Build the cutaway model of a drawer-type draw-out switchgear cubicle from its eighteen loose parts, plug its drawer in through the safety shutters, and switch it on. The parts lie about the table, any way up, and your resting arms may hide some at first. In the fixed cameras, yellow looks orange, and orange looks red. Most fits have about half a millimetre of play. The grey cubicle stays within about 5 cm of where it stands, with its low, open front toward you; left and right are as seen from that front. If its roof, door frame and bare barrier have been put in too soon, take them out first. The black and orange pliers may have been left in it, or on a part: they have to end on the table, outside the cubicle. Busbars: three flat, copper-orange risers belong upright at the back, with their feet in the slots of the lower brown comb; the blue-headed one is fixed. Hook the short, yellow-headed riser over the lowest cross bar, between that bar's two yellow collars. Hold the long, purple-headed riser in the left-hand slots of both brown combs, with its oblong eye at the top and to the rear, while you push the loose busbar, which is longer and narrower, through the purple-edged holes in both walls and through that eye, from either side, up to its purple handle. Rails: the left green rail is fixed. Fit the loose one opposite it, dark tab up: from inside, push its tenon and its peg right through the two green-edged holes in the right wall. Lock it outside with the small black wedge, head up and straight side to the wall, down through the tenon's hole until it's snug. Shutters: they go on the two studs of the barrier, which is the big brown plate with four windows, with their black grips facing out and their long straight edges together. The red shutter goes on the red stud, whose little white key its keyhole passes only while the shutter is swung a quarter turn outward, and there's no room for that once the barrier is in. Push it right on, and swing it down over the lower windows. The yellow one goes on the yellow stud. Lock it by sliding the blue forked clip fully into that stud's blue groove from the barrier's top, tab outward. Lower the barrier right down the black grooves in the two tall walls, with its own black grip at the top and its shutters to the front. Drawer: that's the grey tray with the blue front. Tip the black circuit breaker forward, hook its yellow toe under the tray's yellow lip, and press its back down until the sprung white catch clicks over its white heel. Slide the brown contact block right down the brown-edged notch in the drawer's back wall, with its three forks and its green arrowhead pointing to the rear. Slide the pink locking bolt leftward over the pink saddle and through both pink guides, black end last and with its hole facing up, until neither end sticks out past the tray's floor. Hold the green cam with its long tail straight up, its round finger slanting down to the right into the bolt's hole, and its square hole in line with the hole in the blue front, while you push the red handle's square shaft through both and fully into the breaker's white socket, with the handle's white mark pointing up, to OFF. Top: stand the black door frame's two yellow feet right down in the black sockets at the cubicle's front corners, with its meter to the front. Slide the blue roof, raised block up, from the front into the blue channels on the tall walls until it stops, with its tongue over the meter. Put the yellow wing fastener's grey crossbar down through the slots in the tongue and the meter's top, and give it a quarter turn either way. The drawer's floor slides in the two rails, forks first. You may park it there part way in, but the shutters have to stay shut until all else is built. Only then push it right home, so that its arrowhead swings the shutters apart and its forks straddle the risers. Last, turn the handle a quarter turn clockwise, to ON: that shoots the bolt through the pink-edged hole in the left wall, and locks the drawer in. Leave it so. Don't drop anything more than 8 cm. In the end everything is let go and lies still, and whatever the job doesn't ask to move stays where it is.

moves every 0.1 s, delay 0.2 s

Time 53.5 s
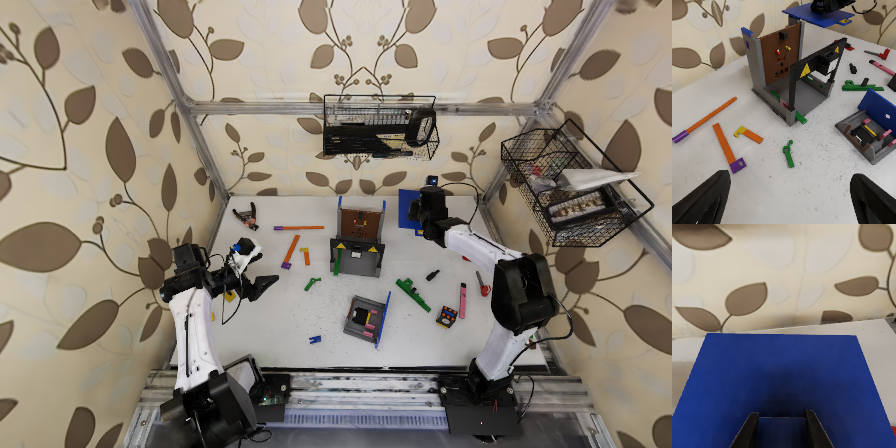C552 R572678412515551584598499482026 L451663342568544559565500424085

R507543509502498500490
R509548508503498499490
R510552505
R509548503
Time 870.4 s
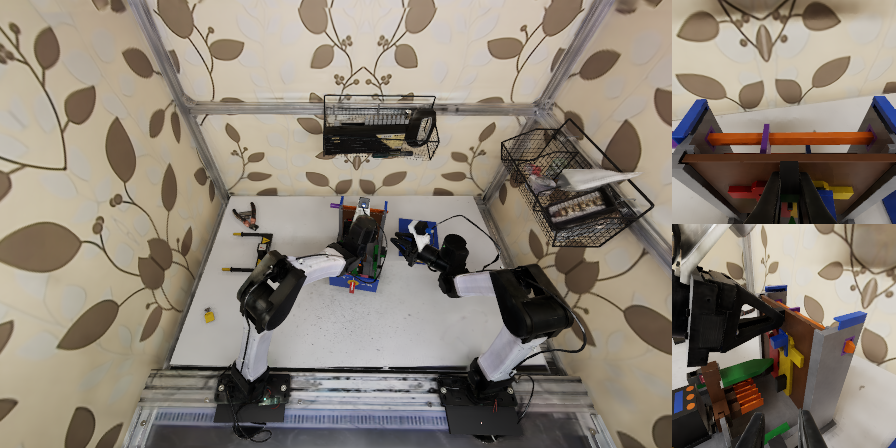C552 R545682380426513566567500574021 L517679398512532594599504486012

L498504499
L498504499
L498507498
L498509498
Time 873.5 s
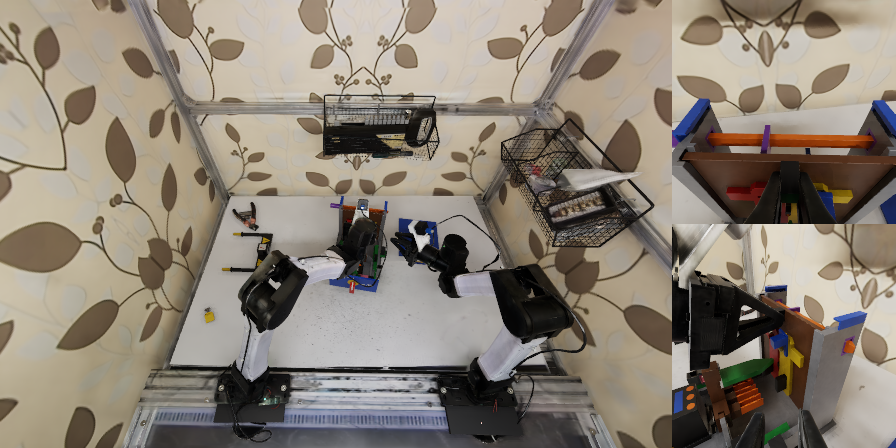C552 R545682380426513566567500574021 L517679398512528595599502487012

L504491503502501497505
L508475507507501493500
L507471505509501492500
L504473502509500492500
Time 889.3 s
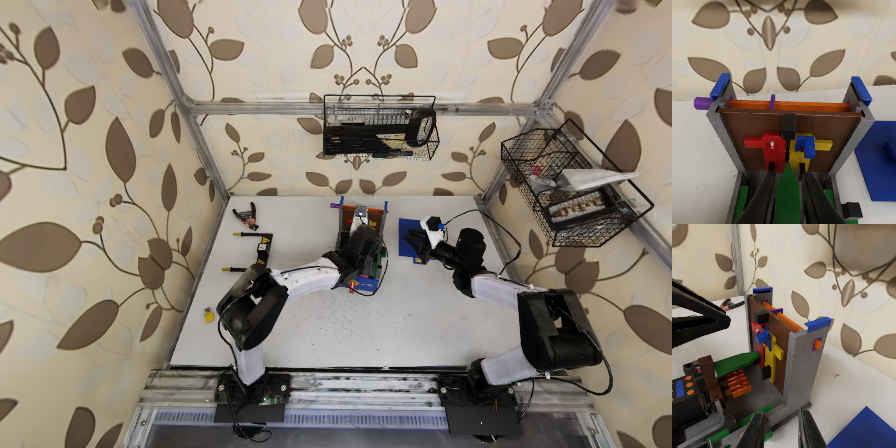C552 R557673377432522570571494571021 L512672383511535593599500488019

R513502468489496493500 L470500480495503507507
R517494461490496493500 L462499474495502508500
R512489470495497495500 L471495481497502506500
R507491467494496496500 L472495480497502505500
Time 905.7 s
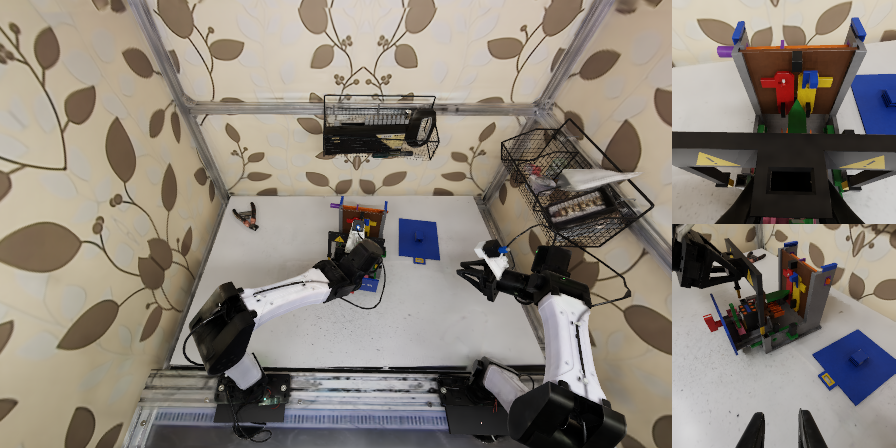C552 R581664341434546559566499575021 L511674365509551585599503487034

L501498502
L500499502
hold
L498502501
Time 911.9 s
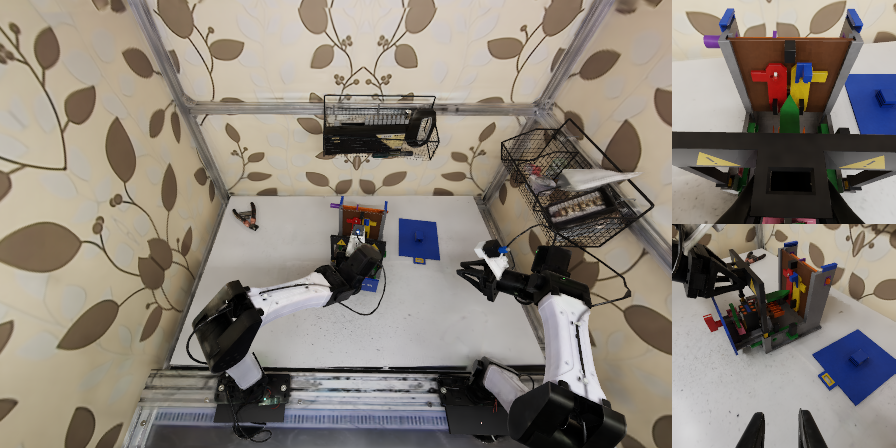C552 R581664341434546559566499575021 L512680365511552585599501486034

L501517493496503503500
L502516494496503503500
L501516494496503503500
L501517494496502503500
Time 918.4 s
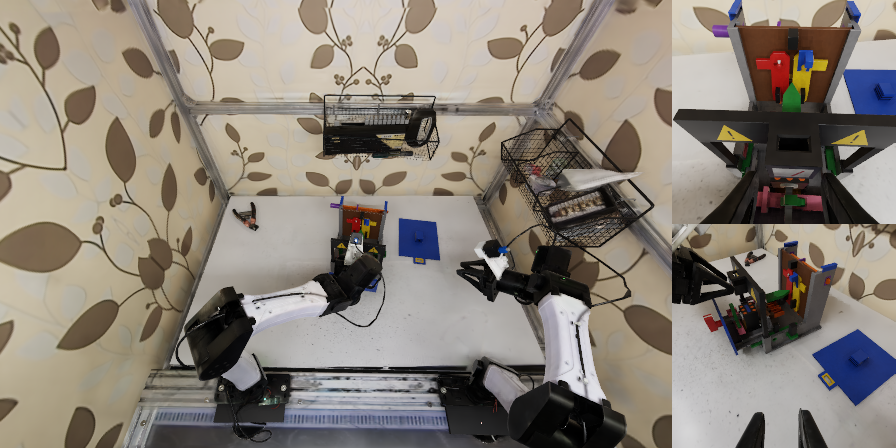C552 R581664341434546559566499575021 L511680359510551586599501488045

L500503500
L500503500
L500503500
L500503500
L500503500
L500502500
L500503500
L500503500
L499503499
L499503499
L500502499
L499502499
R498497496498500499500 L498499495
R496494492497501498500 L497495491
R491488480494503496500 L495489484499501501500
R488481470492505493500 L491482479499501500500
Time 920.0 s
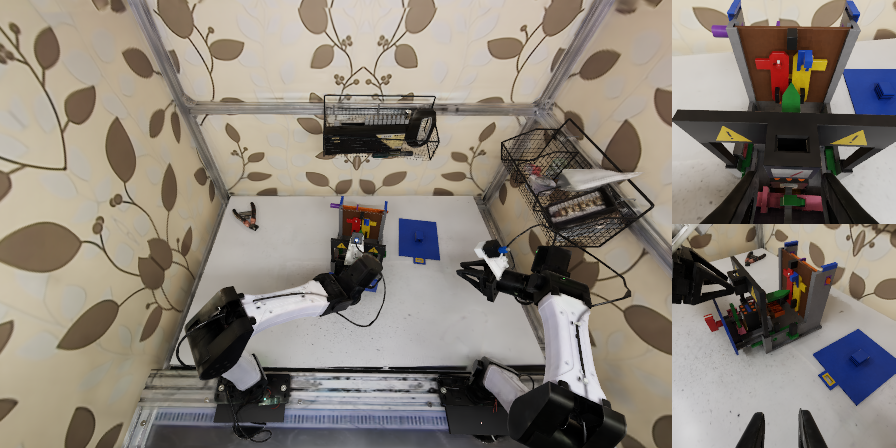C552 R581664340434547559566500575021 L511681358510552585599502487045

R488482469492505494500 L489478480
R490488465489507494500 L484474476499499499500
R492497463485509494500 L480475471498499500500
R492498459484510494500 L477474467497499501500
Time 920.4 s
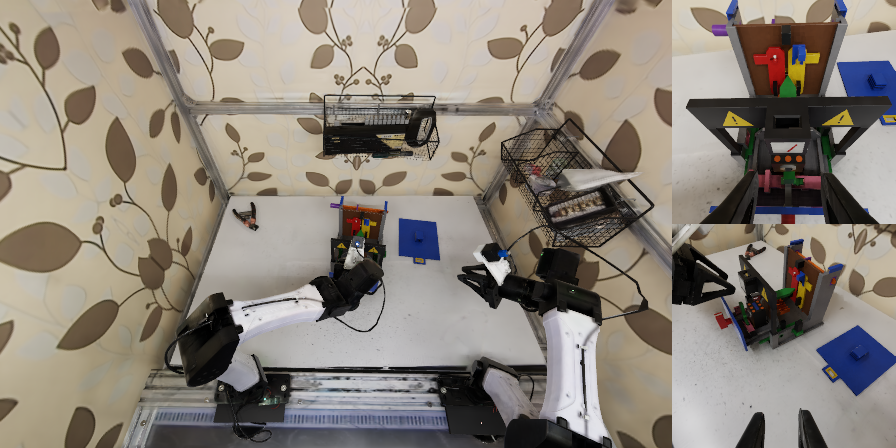C552 R577657332440553561569496572021 L509676352512553584599503484045

R499507476483511493506 L472472466498499501500
R506518493482512493506 L468474467498499502500
R512527507482513492500 L465478468498498503500
R515532520483516491500 L460485473495500506500
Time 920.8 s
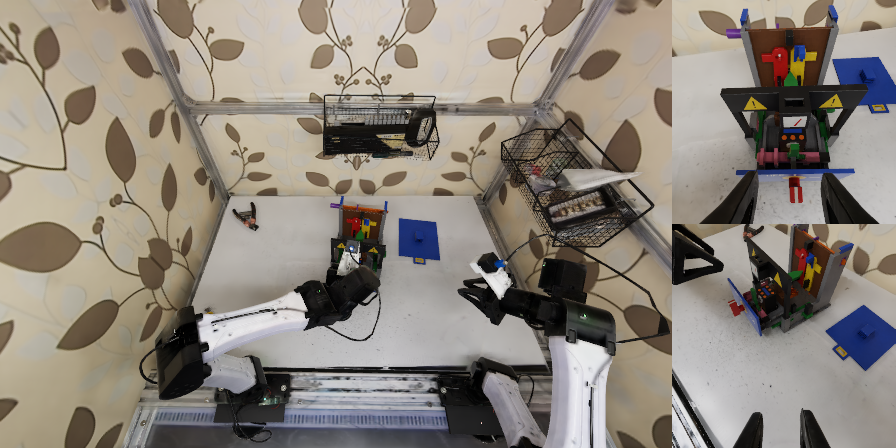C552 R574657323448564557573499568026 L504668342514554583598503481045

R517535530485518489500 L456491478493501508500
R516531532489517490500 L459497484493501508500
R514528537493520489506 L466508492490505508500
R511526541497522488506 L472518500486509509500
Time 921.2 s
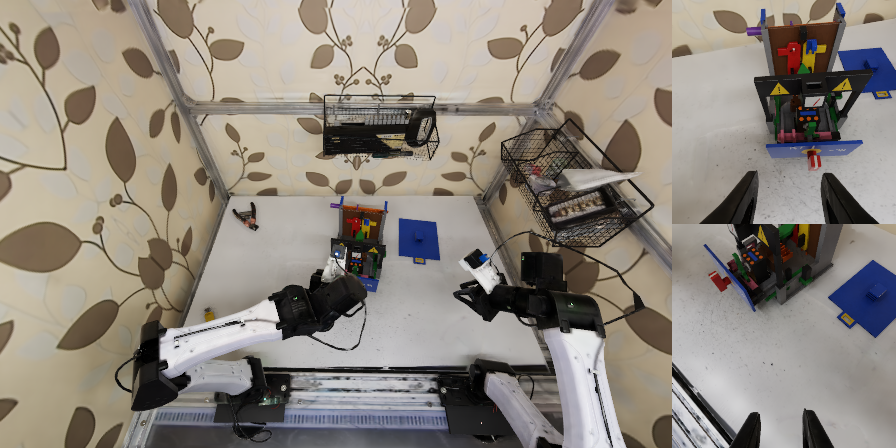C552 R576667327459578548580505560026 L494662334512558581598507480045

R508521537500519489500 L479520502487510509500
R507520541503523490500 L482524499486516508500
R504519545506526490500 L483527497485520507500
R501513538507522492500 L487523496487518505500
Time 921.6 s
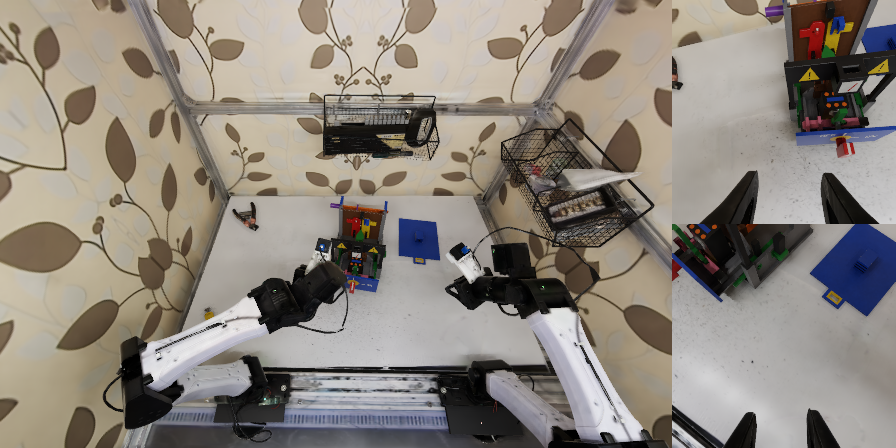C552 R577676336475585546588500548032 L486665337510567574596513475045

R497510539511524494506 L487521496487521503500
R493508541515527495506 L487523495485524501500
R484508539519528497505 L477525495484526499500
R482506538522529499500 L477523492484529496500
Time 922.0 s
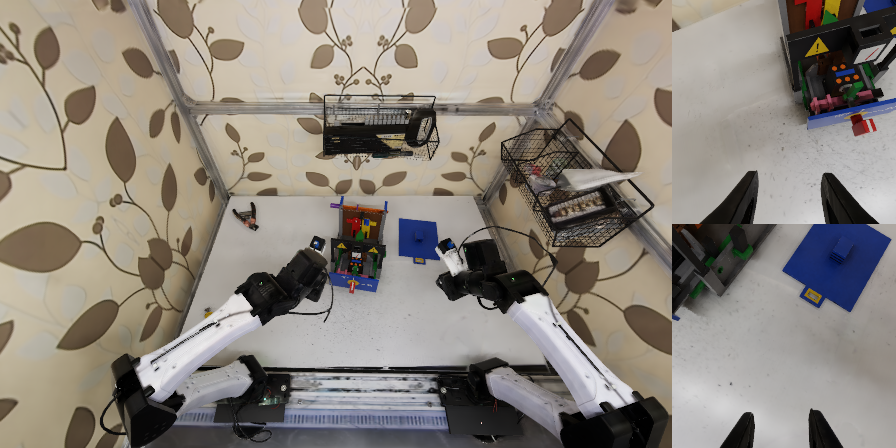C552 R573683344490585552594491533037 L478670341515576563592513462045

R482499533525530503500 L481516488489532490500
R481493530528530506500 L485509486493533485500
R479490524529528509505 L490501485500532481500
R479488519530526511505 L495493485505530479500
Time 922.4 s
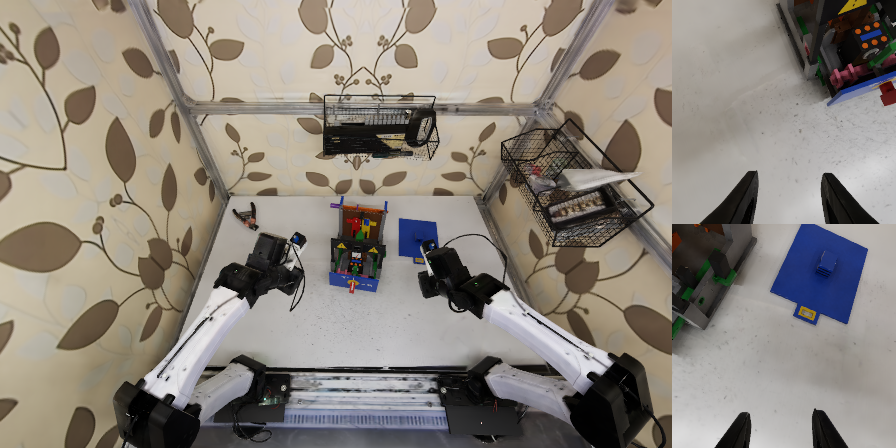C552 R566689349502578562597485516039 L465675344524582551586506449045

R485493528526524512505 L499487486511527478500
R490498539523522512500 L500482488515524478500
R496497536518517510500 L506485489512519482500
R503499537513512508500 L508484490513516484500
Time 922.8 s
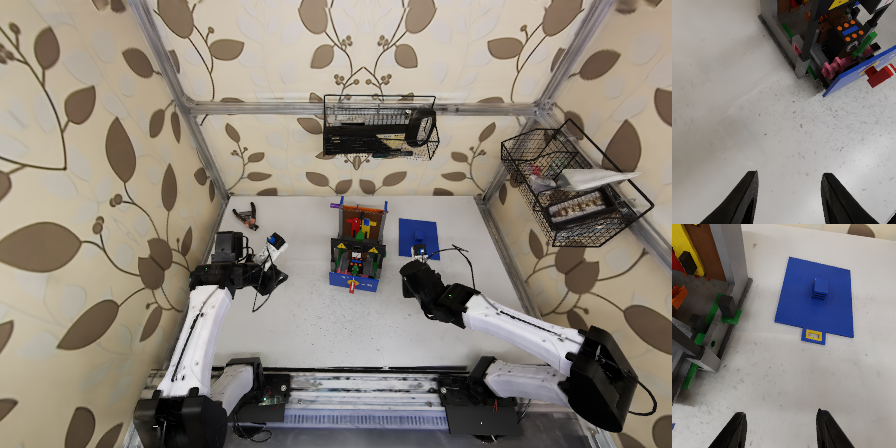C552 R557691355511564576599490494045 L455673343547574549575497434045

R509499541511508506500 L507484491513513485500
R511506547508506504500 L501482493514510484500
R504505535506502503500 L503486493511508487500
R502503534506500503500 L505486493511508487500
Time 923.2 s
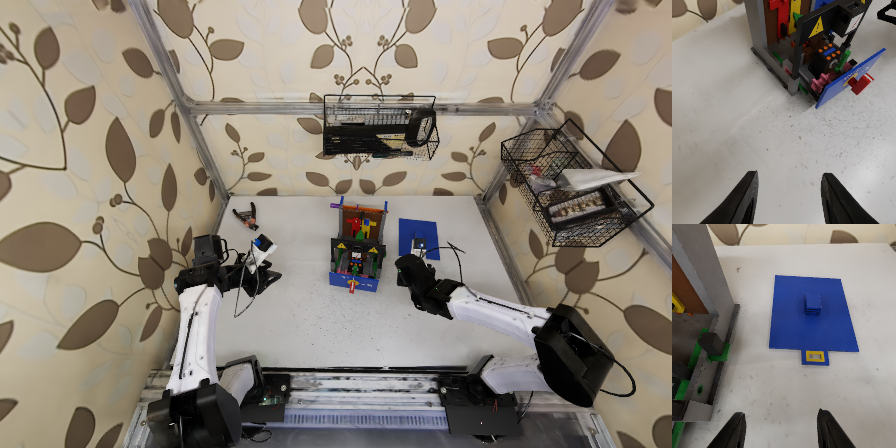C552 R561695365516560578598496483045 L452669343557562554569499428045

R504499538508499503500 L504485493511507488500
R508504545507499502500 L500484493512505487500
R506501537507499502500 L503487493509504489500
R506498537508498502500 L508490493506505490500
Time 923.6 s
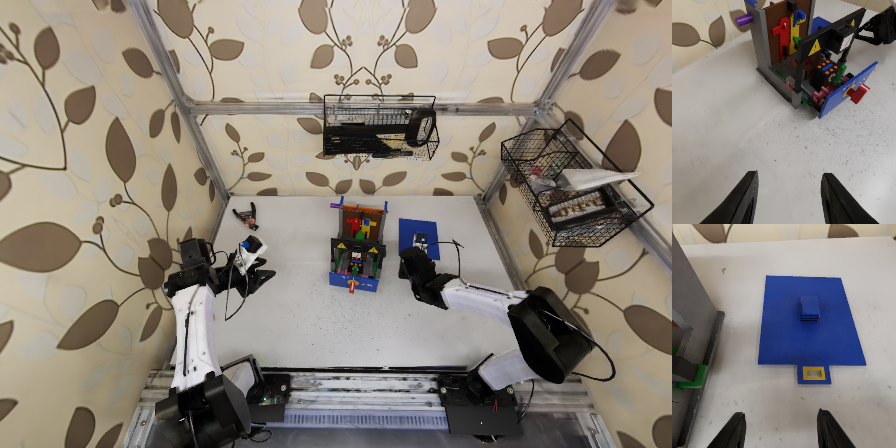C552 R565702374517561577598496482045 L449666343561553558567503426045

R509497538510498502500 L511494493504505491500
R514502543509498501500 L510496493502504492500
R512499535508499500500 L509497494501503492500
R511498534509498500500 L508497494501502493500
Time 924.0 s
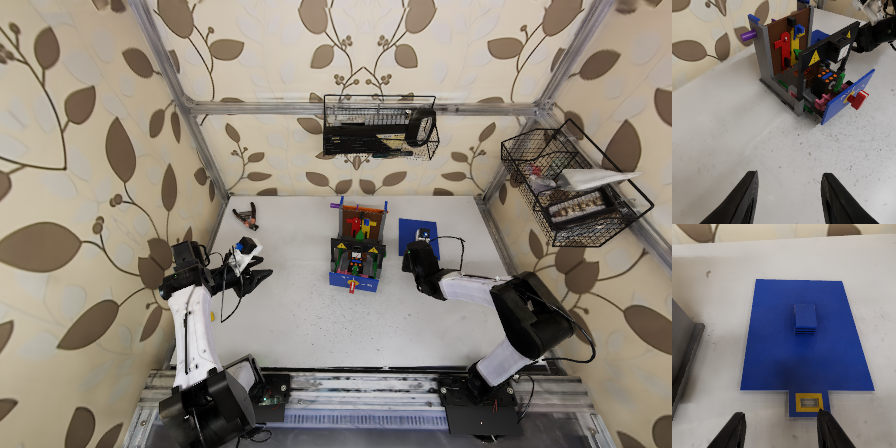C552 R570707382516560578598498482045 L449664343564549559566505425045

R511495534510498500500 L507497495501502494500
R512498534510498500500 L505496496501501495500
R514499531509499499500 L503496498501501497500
R509496526509499499500 L502497498
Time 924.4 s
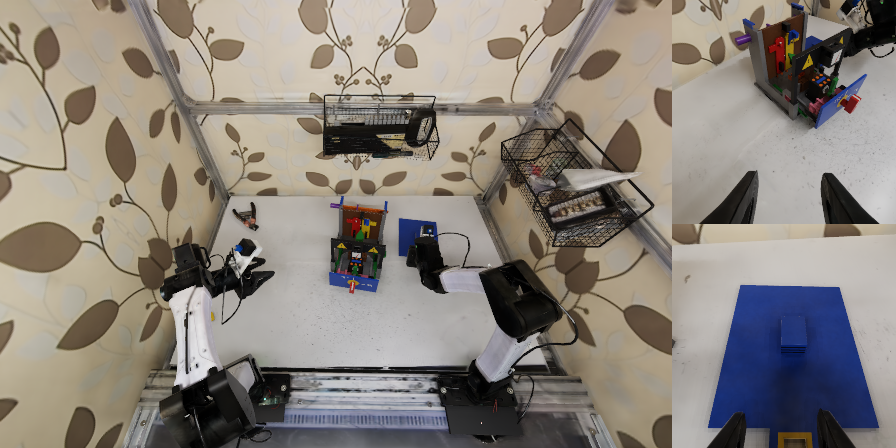C552 R575711389516559579598498482045 L450664342567546558565502424045

R503493525508499500500
R500492524508499500500
R500493522507499500500
R501495520506500500500
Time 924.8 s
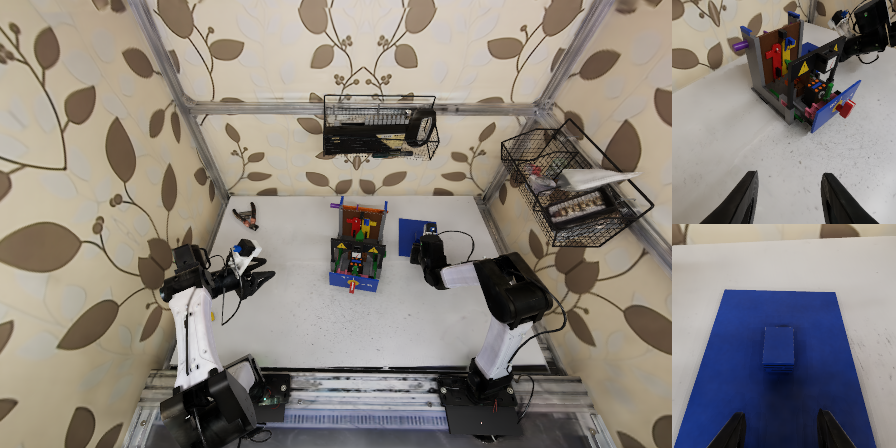C552 R578713394515557581599498483045 L451664341568544558564501423045

R501496518505500499500
R501496518505501499500
R501496517505501499500
R502496515505501500500
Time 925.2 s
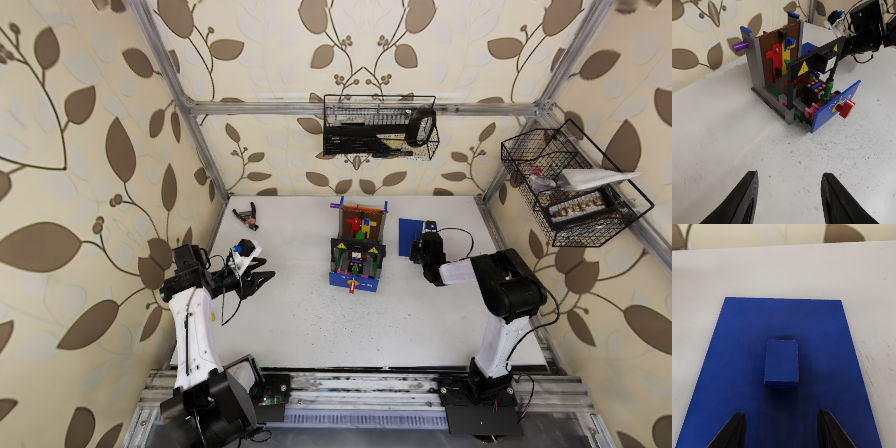C552 R577714397514557581599498484045 L451664341568544558564501423045

R502495512505501500500
R502494510505501500500
R501492510505501499500
R501493510505501499500
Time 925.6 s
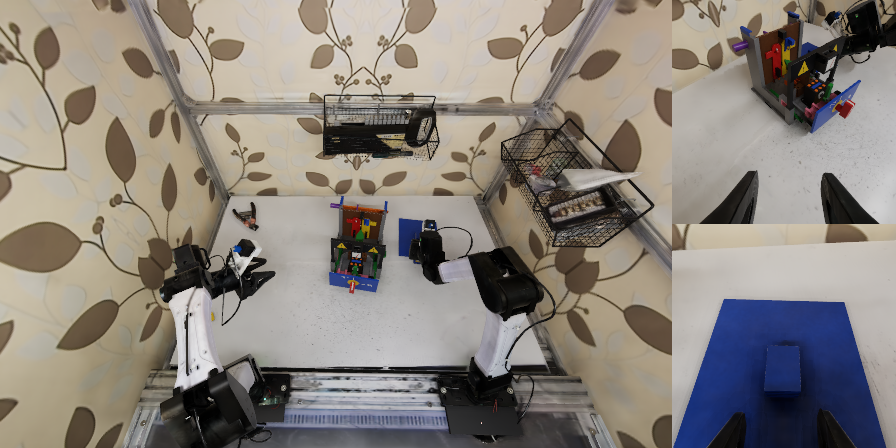C552 R578715399514557581599499484045 L451663341568544558564501423045

R501493509505501499500
R502494508505501499500
R502495505503501499500
R503497503
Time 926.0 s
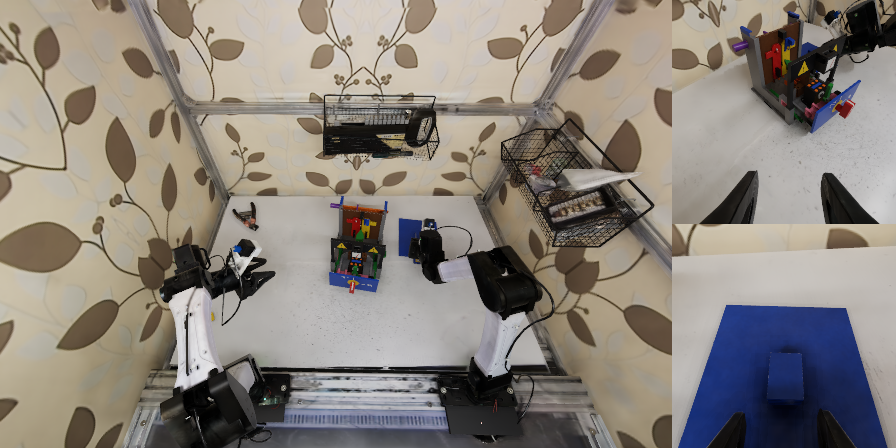C552 R577714400513554583599499485045 L451663341568544558564501423045

R503498501
R502500500
hold
hold
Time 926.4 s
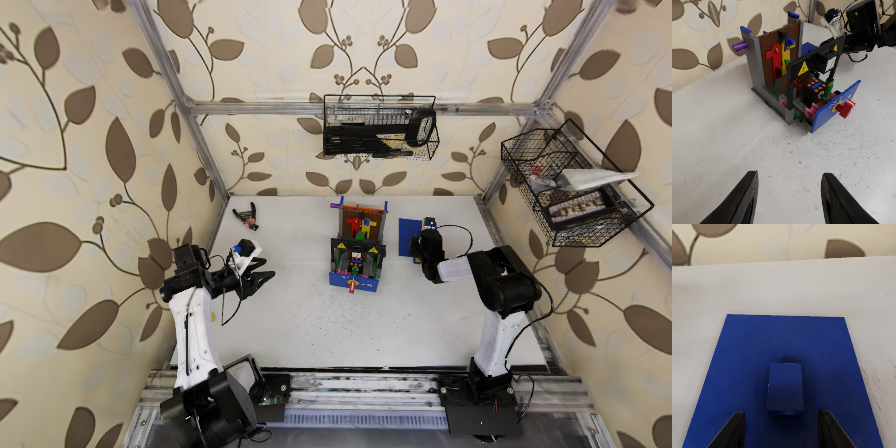C552 R578713401514553584599499484045 L451663341568544558564501423045

hold
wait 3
R501505506
R502509513
R503511517
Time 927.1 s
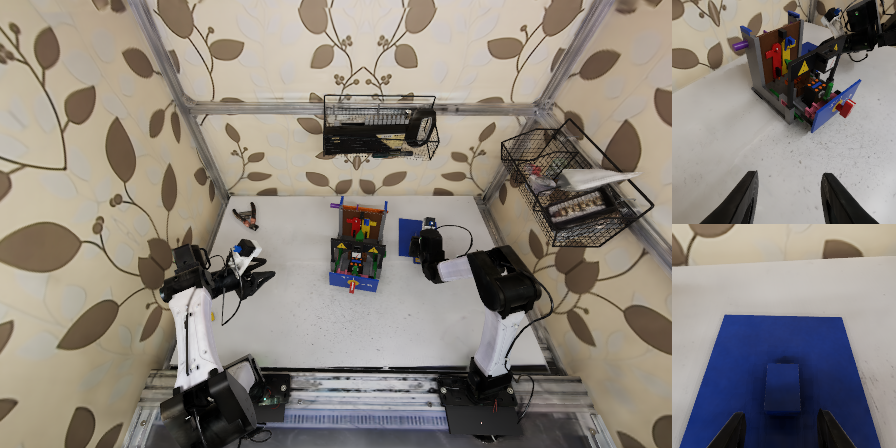C552 R578713402515553584599498484045 L451664341568545558564501423045

R503510517
R501507514
R499504512
R498503510
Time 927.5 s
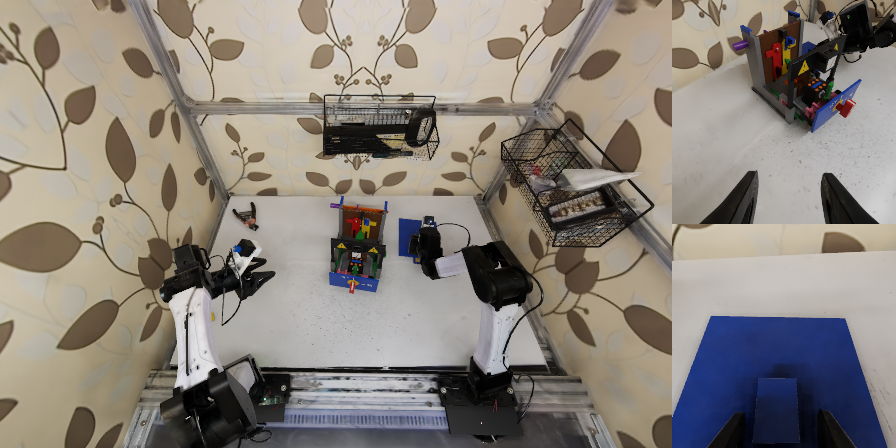C552 R580717407517554583598497482045 L451664341568545558564501423045

R498502510
R498501507
R498501507
R497502506
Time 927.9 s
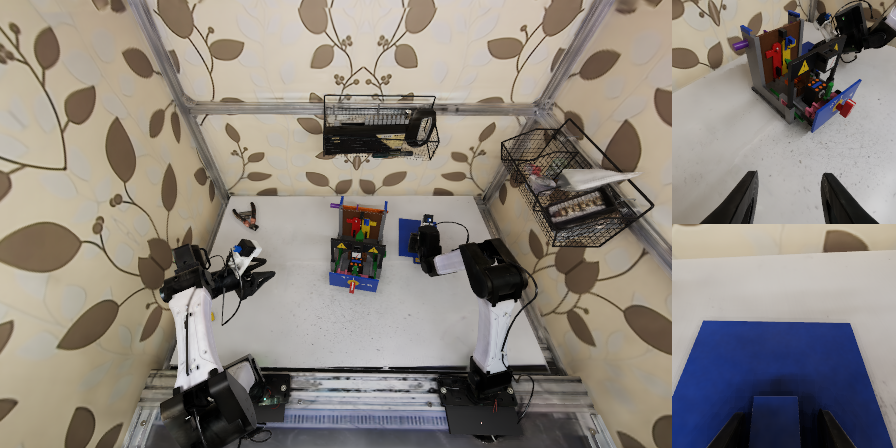C552 R580719410517553583598497482045 L451664341568545558564501423045

R497502507
R497501506
R498500504
R498499503
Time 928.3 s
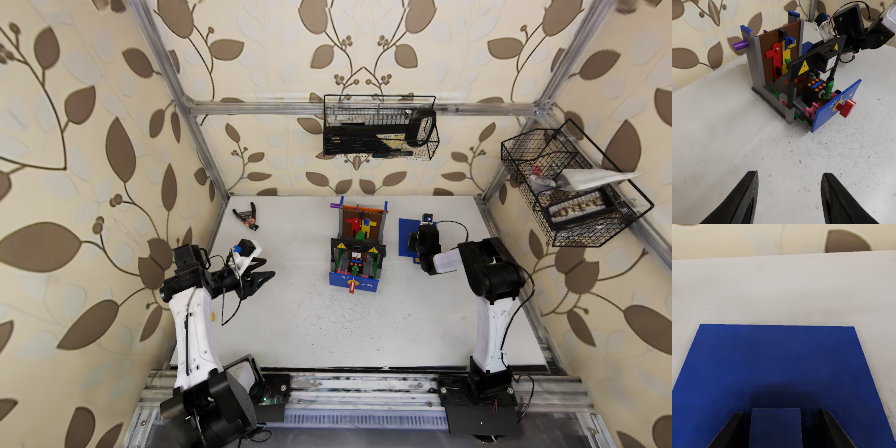C552 R580720411517553583598497482045 L451664341568545558564501423045

R497500502501499502460
R497500502501499502460
R497500501501499502475
R497500501501499501475
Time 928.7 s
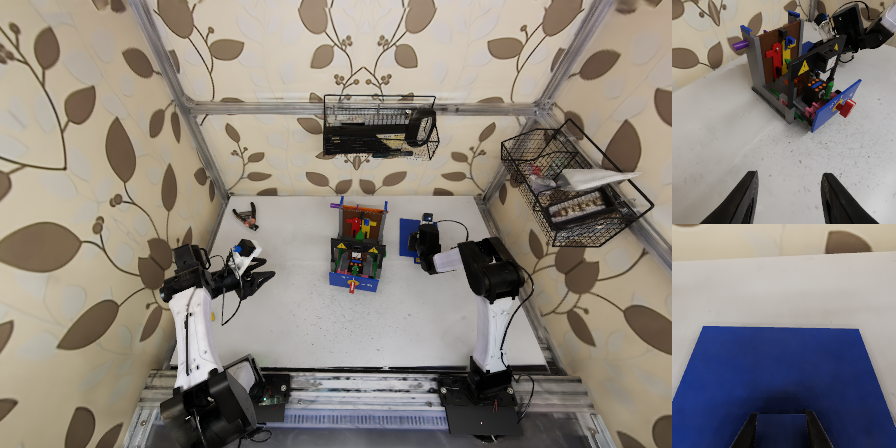C552 R580720411516553583598498482026 L451664341568545558564501423045

R497500501501499501475
R498500501
hold
hold
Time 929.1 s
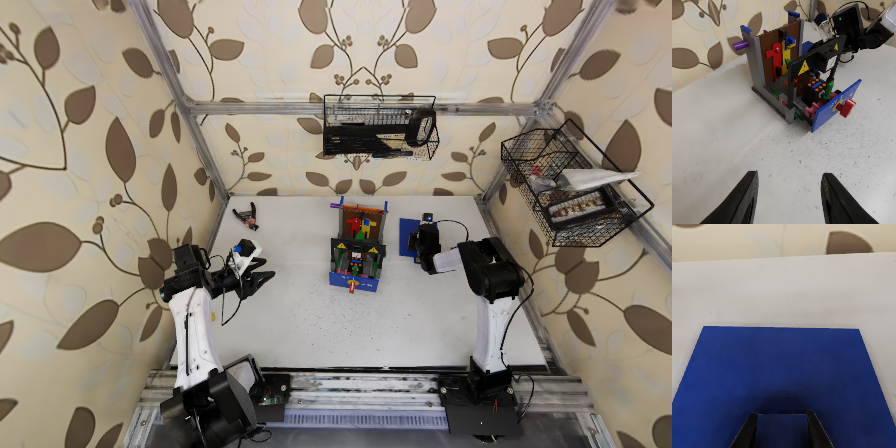C552 R580720412516553583598498482026 L451664341568545558564501423045

hold
hold
hold
R500496499 L500501513501501499500
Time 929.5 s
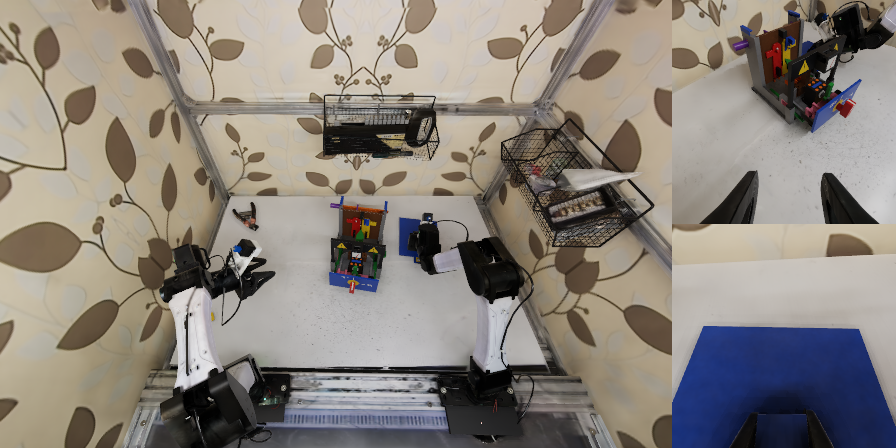C552 R580719412516552584598498483026 L451664341568545558564501423045

R500490499 L499501525502502498500
R500481499 L499502539504502497500
R500473499 L500501546506502496500
R500466498 L501498547507502496500
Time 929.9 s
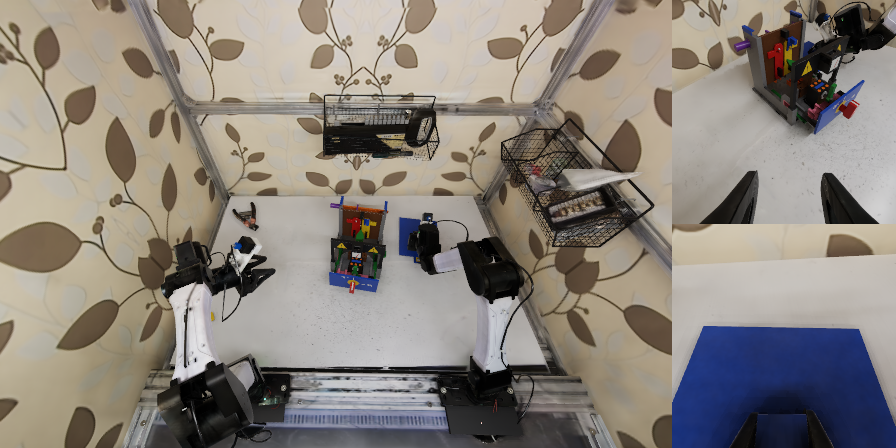C552 R580719412516553584598498483026 L450665346570544557563500422045

R501451497 L503497547508502496500
R501437497 L506496547509503495500
R502428497504501501490 L508496547509504494500
R503426495504501501490 L512497546509505493500
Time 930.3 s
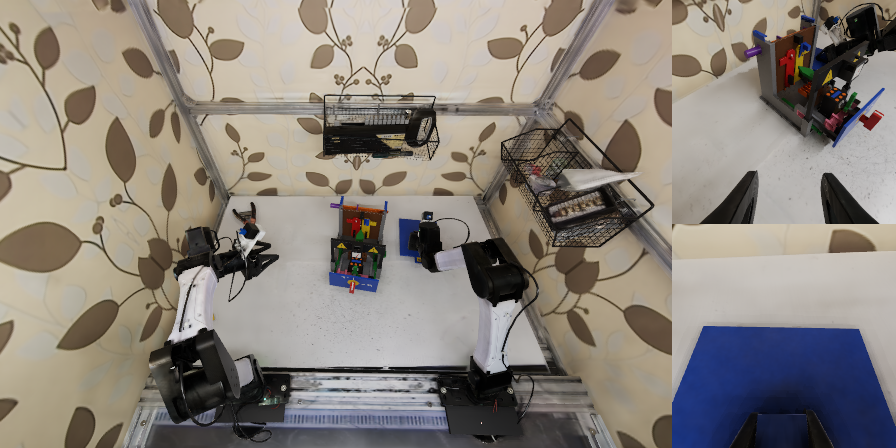C552 R580715410515556581599497484026 L451668360572541556561500421045

R504431490503501501490 L515497545510505493500
R504437485 L519498542510506493500
R504454487 L514494530509504494500
R505454485 L516495529508505494500
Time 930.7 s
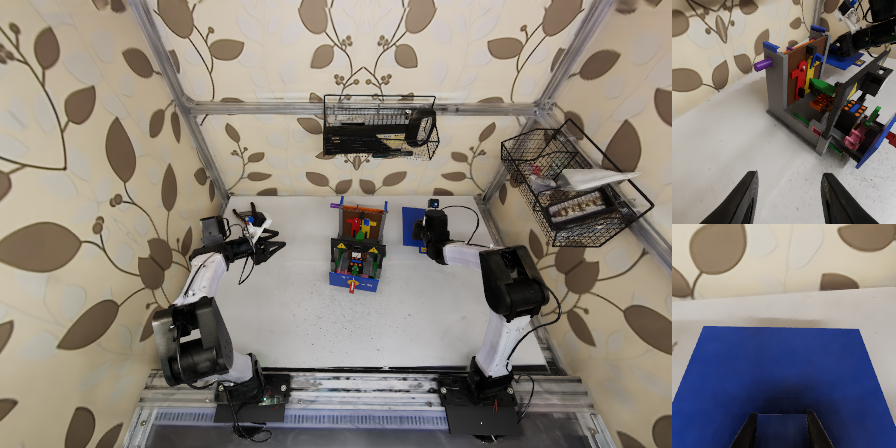C552 R580697409514554583599499484026 L455672373577535554558500418045

R506451482 L519496529509506493500
R506443477 L526502533508508492500
R505447483503502501490 L519502523506506493500
R506445481504502501490 L521501520507506493500
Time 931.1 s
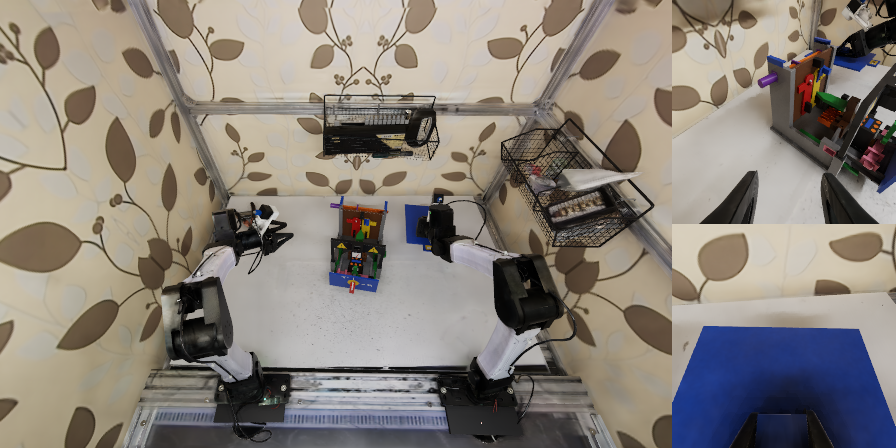C552 R581689405514556582599498485026 L460674382581528552554500416045

R507449477 L525499520508507493500
R508448470 L532506522508509492500
R507454477 L525504516506507493500
R501453477502502501490 L525505512507507493500
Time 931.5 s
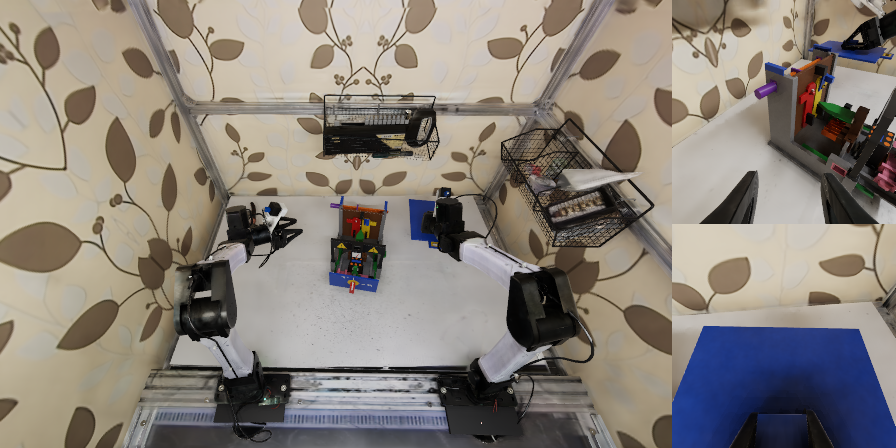C552 R582678400514555582599498485026 L468678389585522548549500413045

R495456475 L529504511508508492500
R491457471499502501490 L534509511507510492500
R478463476499503501490 L536513506506510492500
R470470484500504502490 L532509502506509493500
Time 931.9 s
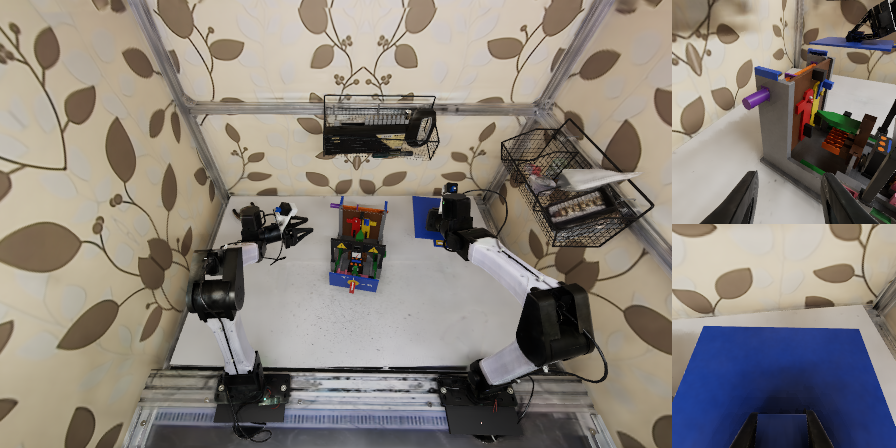C552 R580670395513557582599499485026 L476684393590515542543498410045

R464482489499505502490 L529506499507509493500
R478491491498506501490 L519501499506506495500
R480498492497507499490 L511497499505504496500
R479497491497508499490 L504494499504502498500
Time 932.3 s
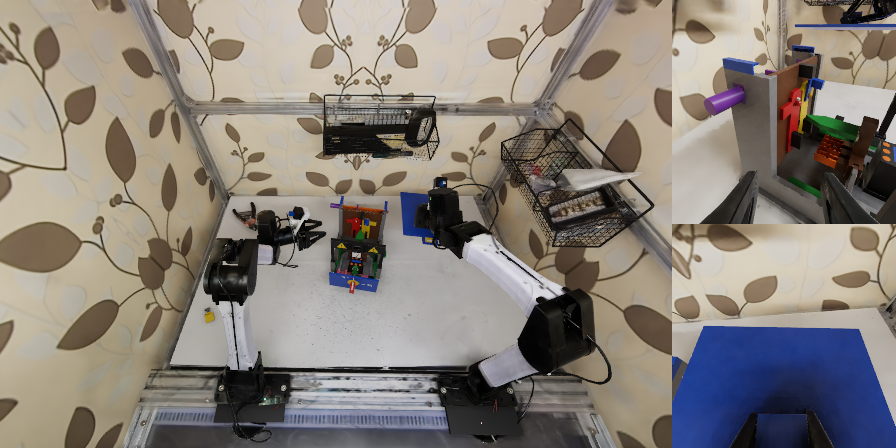C552 R566664393509557582599502487026 L486689394593509534535498406045

R470492491499507499490 L502495499504502498500
R465490490500506499490 L501498499503501499500
R468491487501507499490
R481491489501507498490 L501502499
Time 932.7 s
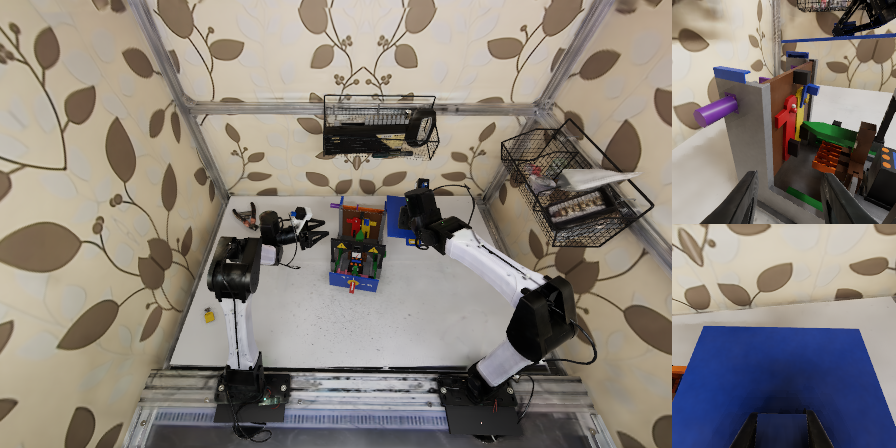C552 R554666393510560579599501486026 L486687394594506534534500406045

R483491487501507498490 L501503499
R481490487502508497490 L501504499
R475489485503507497490 L501503499
R472490482503506497490 L501502499
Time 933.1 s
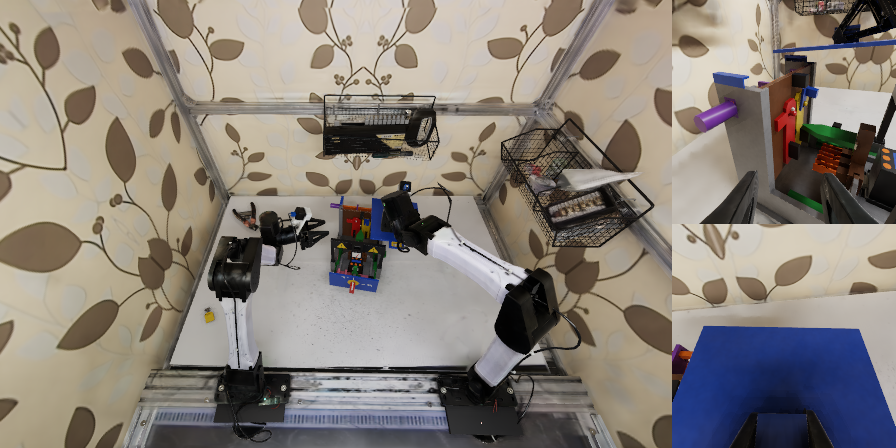C552 R544667390512561578599501484026 L486687394594505533533502406045

R476491481503506497490 L501502499
R479489481504507496490 L501502499
R478488480505507496490 L501502499
R478488479505506496490 L500502499
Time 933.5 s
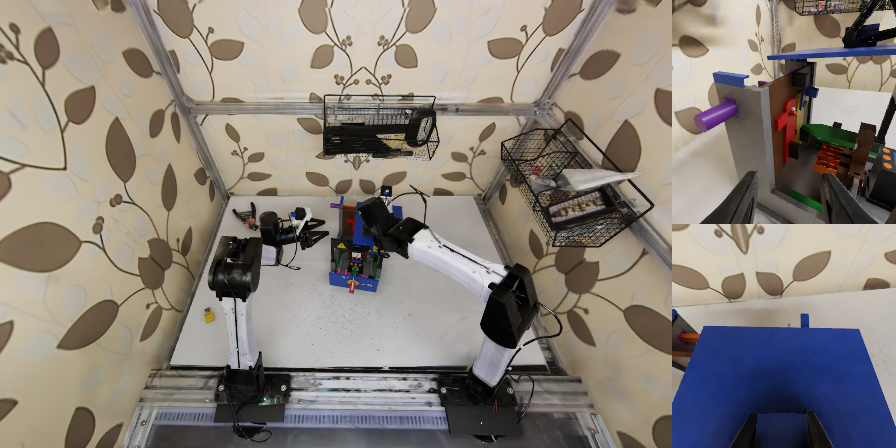C552 R530667386511560579599501485026 L486687394594505533533502406045

R486488481505506496490 L500502499
R492491484505506496490 L500502499
R497492488505506496490
R498493490505506496490
